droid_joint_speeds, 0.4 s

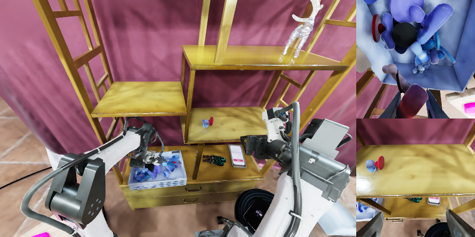R joints -49 53 82 -68 -41 -28, 217 -300 381, 88 0 -47, 0 -100 1, 82. L joints -20 98 75 -62 -15 75, 324 148 112, 18 22 -96, -98 9 -16, 32. Camera -86 1 724, 77 -8 -63, -8 -100 3

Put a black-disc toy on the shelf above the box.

[0.00, 0.00, 0.00, 0.00, 0.00, 0.00, 0.10, -0.18, -0.49, -0.25, -0.07, 0.07, -0.31, 0.69]
